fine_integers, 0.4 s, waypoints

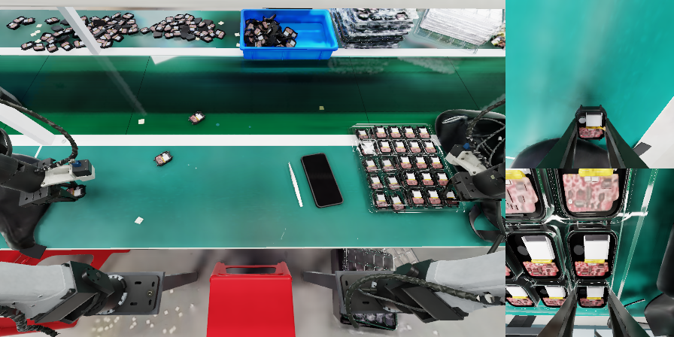R 219 -541 34, -3 1 -100, -1 -100 -1, 40. L 230 464 48, 3 -14 -99, -95 -32 2, 36. Camera 57 -2 562, 42 -1 -91, 0 -100 1
21908,-54101,3351,-31289,192,412,3985,22982,46372,4754,24735,-17751,1571,3638

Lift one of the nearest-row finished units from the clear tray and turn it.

21909,-54101,3351,-31268,192,444,4062,24170,33991,5705,27685,-13242,1680,0
